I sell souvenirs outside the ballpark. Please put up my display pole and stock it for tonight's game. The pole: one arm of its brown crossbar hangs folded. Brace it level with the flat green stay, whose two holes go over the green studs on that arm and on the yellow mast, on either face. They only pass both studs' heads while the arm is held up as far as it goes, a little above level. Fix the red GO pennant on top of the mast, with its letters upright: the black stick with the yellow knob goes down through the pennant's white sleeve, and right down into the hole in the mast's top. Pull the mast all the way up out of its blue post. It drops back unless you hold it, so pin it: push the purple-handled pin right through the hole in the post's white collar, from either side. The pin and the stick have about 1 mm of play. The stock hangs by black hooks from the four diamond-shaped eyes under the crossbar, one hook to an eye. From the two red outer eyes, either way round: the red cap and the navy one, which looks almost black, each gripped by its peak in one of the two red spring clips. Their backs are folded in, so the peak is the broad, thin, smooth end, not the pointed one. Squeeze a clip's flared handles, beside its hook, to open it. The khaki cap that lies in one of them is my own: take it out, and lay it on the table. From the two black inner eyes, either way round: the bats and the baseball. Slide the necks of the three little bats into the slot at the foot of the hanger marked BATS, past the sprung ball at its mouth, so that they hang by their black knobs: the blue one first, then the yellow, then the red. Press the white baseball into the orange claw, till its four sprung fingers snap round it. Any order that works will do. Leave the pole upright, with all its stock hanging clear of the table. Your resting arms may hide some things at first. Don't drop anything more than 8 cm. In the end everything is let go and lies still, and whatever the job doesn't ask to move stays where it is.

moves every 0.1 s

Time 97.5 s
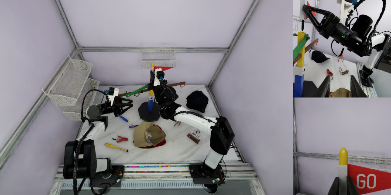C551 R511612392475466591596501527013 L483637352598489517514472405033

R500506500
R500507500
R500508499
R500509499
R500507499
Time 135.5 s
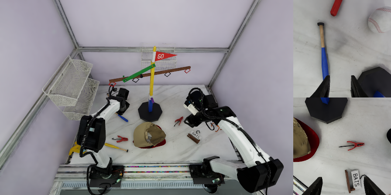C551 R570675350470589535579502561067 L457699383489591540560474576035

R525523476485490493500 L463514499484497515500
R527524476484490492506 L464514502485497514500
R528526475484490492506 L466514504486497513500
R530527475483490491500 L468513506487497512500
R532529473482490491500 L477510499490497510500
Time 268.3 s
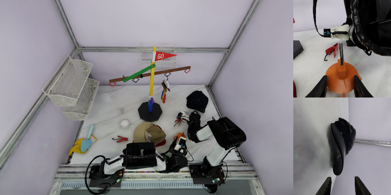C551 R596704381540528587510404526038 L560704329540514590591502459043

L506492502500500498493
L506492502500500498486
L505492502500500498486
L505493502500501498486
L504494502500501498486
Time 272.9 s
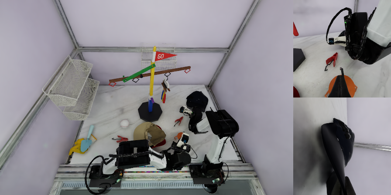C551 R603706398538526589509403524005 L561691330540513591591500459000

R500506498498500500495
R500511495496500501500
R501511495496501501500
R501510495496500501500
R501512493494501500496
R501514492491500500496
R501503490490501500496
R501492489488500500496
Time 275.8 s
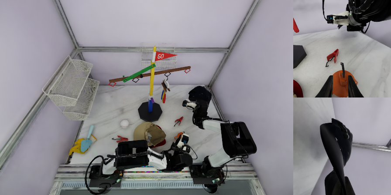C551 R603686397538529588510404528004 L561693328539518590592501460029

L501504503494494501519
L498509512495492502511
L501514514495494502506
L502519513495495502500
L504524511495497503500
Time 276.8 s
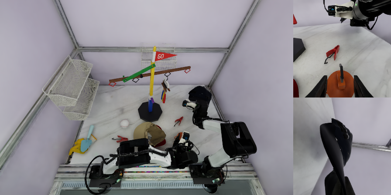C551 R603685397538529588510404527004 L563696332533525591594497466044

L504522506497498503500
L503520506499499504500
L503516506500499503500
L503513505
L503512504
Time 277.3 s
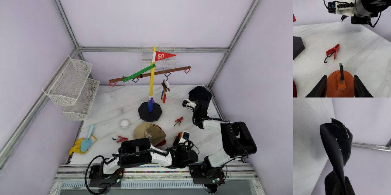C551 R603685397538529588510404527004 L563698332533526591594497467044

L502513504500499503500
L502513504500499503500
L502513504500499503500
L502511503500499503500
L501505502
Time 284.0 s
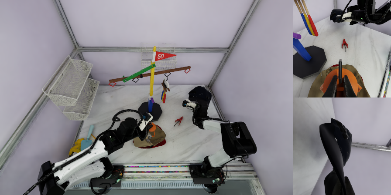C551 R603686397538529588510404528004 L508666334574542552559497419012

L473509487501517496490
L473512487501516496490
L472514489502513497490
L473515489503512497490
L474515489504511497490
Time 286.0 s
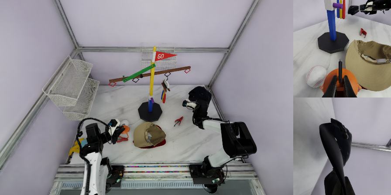C551 R603686397538529588510404528004 L467684338572533561565497424012

L504487498505506498490
L504487499504506498490
L504487499504505498490
L504487499503505498490
L504489498503504498490
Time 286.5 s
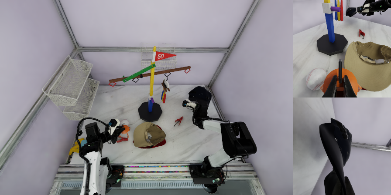C551 R603686397538529588510404528004 L467682337574531559563499422012

L503493499502503498490
L502498499
hold
hold
hold
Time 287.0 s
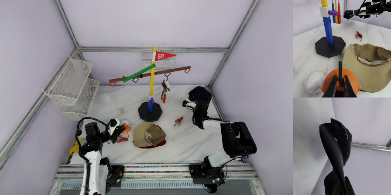C551 R603686397538529588510404528004 L468680337576529558561498421012

hold
L496497515502499502490
L493492529505499502490
L491488541507498503490
L492487537509498504490
L492488539508498504490
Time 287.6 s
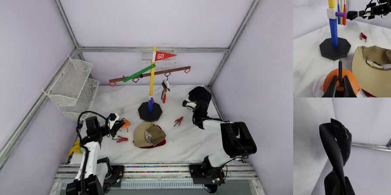C551 R603686397538529588510404528004 L466680347576529558561500421012

L490492543505497503490
L491493540503497502490
L491499538501497502490
L492502534502498502490
L496511523501498501490
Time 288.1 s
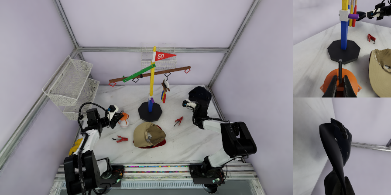C551 R603686397538529588510404528004 L462680361576529558561500421012

L499523510499498501490
L501527501498498501490
L501530498496498501490
L495536495491495503490
L490542491487492505490
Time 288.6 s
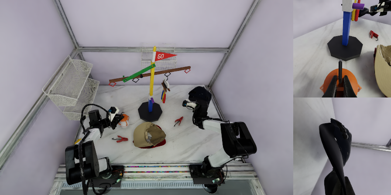C551 R603686397538529588510404528004 L462688362576530558561498421012

L491536491488492505490
L489546487483490506490
L487556485478488507490
L482556489480486510490
L479554494482484512490
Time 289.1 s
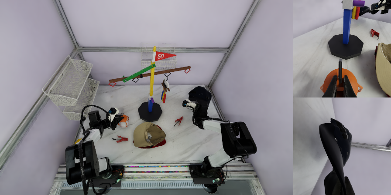C551 R603686397538529588510404528004 L461690361574532559563499422012

L475544503488484515490
L472532511494484517490
L469528515497484518490
L467527517498484519490
L466527519499483519490
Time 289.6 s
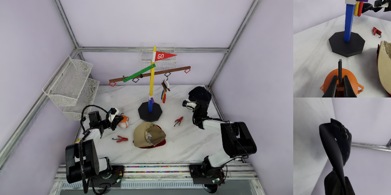C551 R603686397538529588510404528004 L460691362573533559564497423011

L465527520499483520490
L463528521500484520490
L464530518498485519490
L466531515498486518490
L467531514498486519490
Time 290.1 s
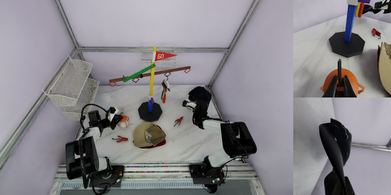C551 R603686397538529588510404528004 L460692363575533558563494423011

L468531513499486520490
L469531513499485521490
L469531513499485521490
L469531513499485521490
L469531513499485521490
L469531513499485521490
L469531513499485521490
L476538501495486517490
L483545489490487513490
L488550481487488509490
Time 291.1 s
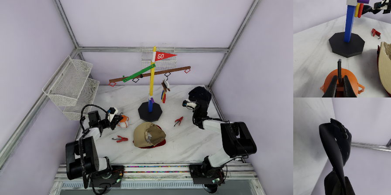C551 R603686397538529588510404528004 L460692362575532558563495423011

L493553474480490503490
L497554470475492497490
L496546476477492498490
L503534476479496493490
L507529475480499491490
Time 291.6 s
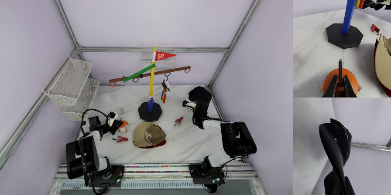C551 R603686397538529588510404528004 L459700356574535557565483426012

L510531472477499488490
L513528473480501491490
L515524475484501495490
L515525475484500496490
L515524474484500496490
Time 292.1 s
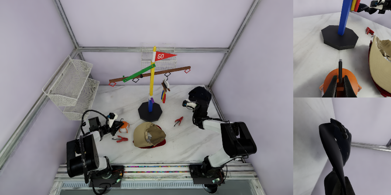C551 R603686397538529588510404528004 L461700355578531555561481424012

L512522477485500496490
L509520481486499496490
L508520482485499496490
L508520482485499496490
L508521481484499496490
L508521481484499496490
L508521482485499496490
L508520482485499496490
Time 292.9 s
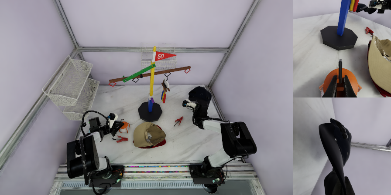C551 R603686397538529588510404528004 L461700354578531555561482423012

L508520482485499496490
L508520483485499496490
L508520483485499496490
L506500487488500497490
L504480492491500498490
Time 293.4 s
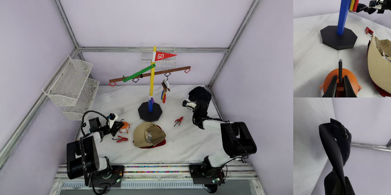C551 R603686397538529588510404528004 L462699353578532554561479424012

L498465502495494501490
L491452518504488504490
L488457520506480504490
L487467516503475503490
L487473513502472502490
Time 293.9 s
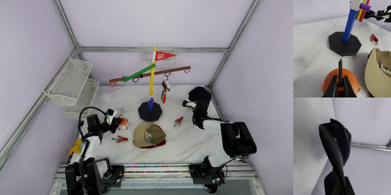C551 R603686397538529588510404528004 L460687355567535566574481435012

L486476512502469502490
L489469514504468502490
L491461516505466503490
L495456518506464503490
L496451522506462504490
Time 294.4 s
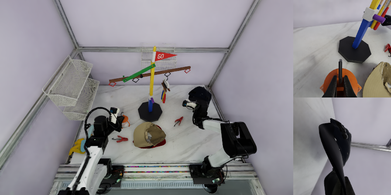C551 R603686397538529588510404528004 L465679356544539581590486458012

L498440526509460504490
L498432528512458504490
L501426528514456505490
L503424527514455505490
L504423525514455505490
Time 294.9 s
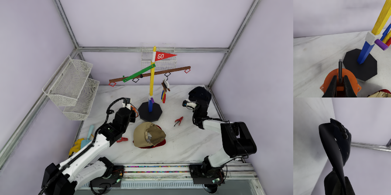C551 R603686397538529588510404528004 L479662364512540591599500487012

L503421522515455504490
L509422521515462501490
L516427521514469499490
L505447517512478498490
L493465512510484497490
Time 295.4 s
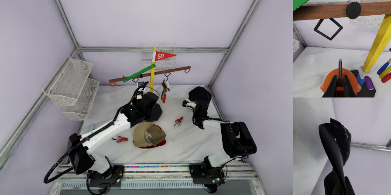C551 R603686397538529588510404528004 L492641374484530594599504515012

L484478507507488498490
L485479508507490498490
L488477510507491497490
L490477510508492496490
L491476510508492496490
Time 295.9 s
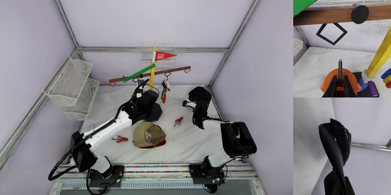C551 R603686397538529588510404528004 L491641377480531593598505519012

L492476508508493496490
L493477506508494496490
L492477504508494496490
L492477503508494496490
L492478503508494496490
L493478503508494496490
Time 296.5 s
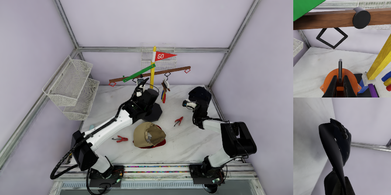C551 R603686397538529588510404528004 L490639378479530593598504521012

L493480503507495496490
L494485502505496497490
L496492501503497499490
L498497499
hold
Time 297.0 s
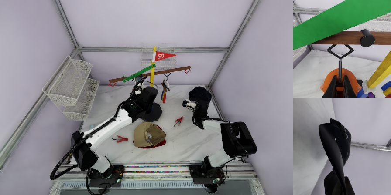C551 R603686397538529588510404528004 L488635379475525594597500526012

hold
L502501499
L502502499
L502501499
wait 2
L500501503
L500501506500501499490
L501500508
L501500510
L500501512
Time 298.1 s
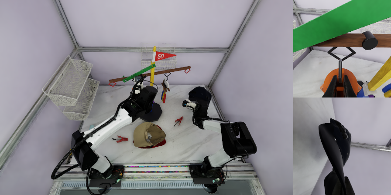C551 R603686397538529588510404528004 L488635380474524593596499527012

L501500510
L501500510
L502500510
L501502511
L501504512
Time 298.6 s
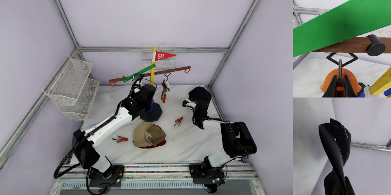C551 R603686397538529588510404528004 L487635383474525593596499527012

L502503509
L503506508
L503508508500502499490
L502509507
L502513506
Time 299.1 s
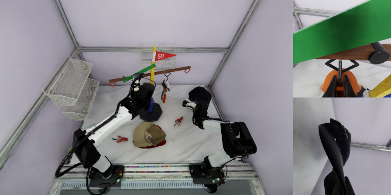C551 R603686397538529588510404528004 L486634385474523594596496527012

L502516505
L502518504498502501490
L502518503498502501490
L502518503498502502490
L502518502498502502490
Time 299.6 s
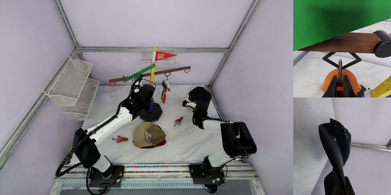C551 R603686397538529588510404528004 L486638386474524594596497527012

L502515502498502502490
L501512502498502501490
L501509502
L501509502498502501490
L501509502498502501490
L501509502
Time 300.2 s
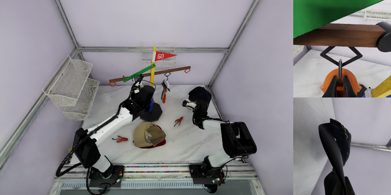C551 R603686397538529588510404528004 L486640386475524594596497527012

L501508501
L501506501
L500505500
L500505499
L500504499
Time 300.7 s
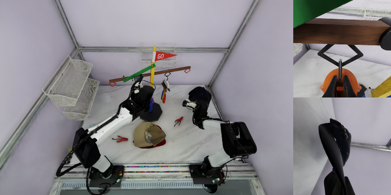C551 R603686397538529588510404528004 L487640386475524594596497526012

L501504499
L500504499
L500504499
L500504499
L500504499
L500504499
L500504499
L500504499
L500504499
L500504499
L500503499
L500503499
L500503499
L500503499
L500503499
L500500500500500500490
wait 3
L499500498
L497500496499499499490
L499500498500500499524
L500500500500499500524
L502497490501499500519
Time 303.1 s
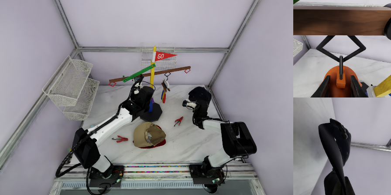C551 R603685397538529588510404528004 L486642386476526593597500525034

L505489483503499498500
L506487477503498497500
L504485478504497496500
L499482485505496495500
L497478489507495494500
